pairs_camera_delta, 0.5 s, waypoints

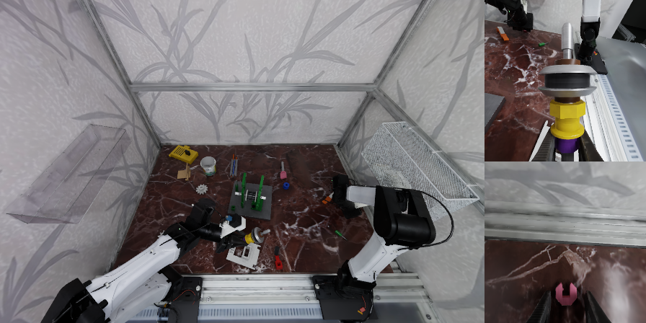R 528 235 823, 69 46 57, 6 74 -67, 34. L 7 274 609, 92 33 22, -4 62 -78, 22. Camera 800, 0 -64 -77

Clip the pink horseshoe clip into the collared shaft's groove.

R: position x=+1 y=-2 z=-2 rotation rx=-0.1 ry=+0.1 rz=+0.0 grip=-25 | L: grip=-11
